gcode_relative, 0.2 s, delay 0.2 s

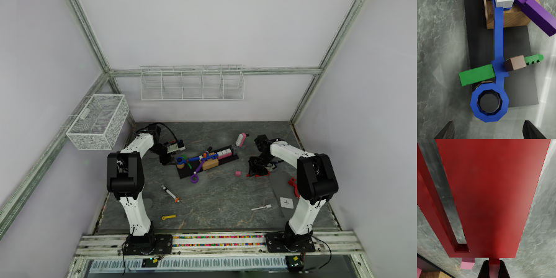R 311 -184 55, -8 29 -95, -98 -19 2, 8. L 396 229 88, 13 -48 -87, -97 -26 0, 66. Camera -114 58 871, 64 -2 -77, -2 -100 1

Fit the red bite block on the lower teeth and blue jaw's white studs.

T1 G91 G1 X-18.2 Y18.2 Z-0.7 A0.1 B-0.3 C3.0 S0.0
T2 G91 G1 X0.0 Y0.0 Z0.0 A0.0 B0.0 C0.0 S65.7
